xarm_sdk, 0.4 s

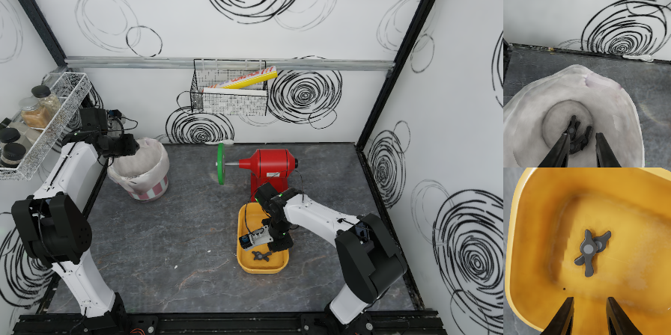R 221 -130 77, -5 12 -99, 96 30 -1, 32. L 514 341 230, 67 -12 -73, 2 -98 18, 26. Camera -133 -55 883, 64 -1 -76, -1 -100 1
right.set_servo_cartesian([221.2, -130.3, 77.2, -179.4, -7.3, 107.1])
right.set_gripper_position(302)
left.set_servo_cartesian([513.6, 340.6, 229.8, 166.3, -41.5, 10.1])
left.set_gripper_position(244)

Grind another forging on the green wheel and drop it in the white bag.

right.set_servo_cartesian([220.3, -125.7, 55.5, -179.6, -7.7, 107.1])
right.set_gripper_position(312)
left.set_servo_cartesian([513.6, 340.6, 229.9, 166.4, -41.6, 10.0])
left.set_gripper_position(256)
